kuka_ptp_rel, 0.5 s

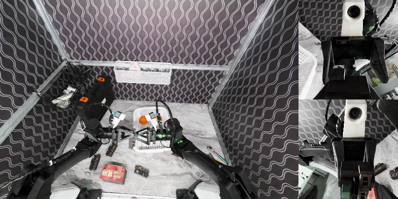R joints 32 74 43 27 -57 46, 225 3 301, 1 100 -3, 65 -2 -76, 83. L joints -23 77 39 42 71 -53, 234 34 294, -6 -100 1, -65 5 76, 41. Camera -74 -43 884, 68 -2 -73, -1 -100 1

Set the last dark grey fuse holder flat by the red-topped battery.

R: PTP_REL {A1 2.39, A2 0.40, A3 -4.55, A4 5.23, A5 3.69, A6 1.02}
R: GRIP(84.0)
L: PTP_REL {A1 -0.04, A2 0.21, A3 0.33, A4 0.16, A5 0.54, A6 -0.01}
L: GRIP(0.0)
